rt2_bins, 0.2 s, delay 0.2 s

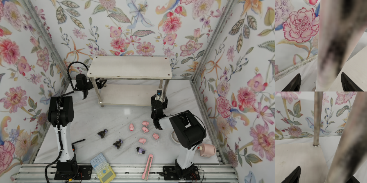R 449 -219 135, 95 -29 -15, -28 -96 10, 69. L 616 221 140, 76 -61 -22, -61 -79 7, 70. Camera -125 -57 876, 64 0 -77, 0 -100 0

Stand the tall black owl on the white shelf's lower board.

0 123 130 131 129 127 128 61 124 131 129 128 128 128 61
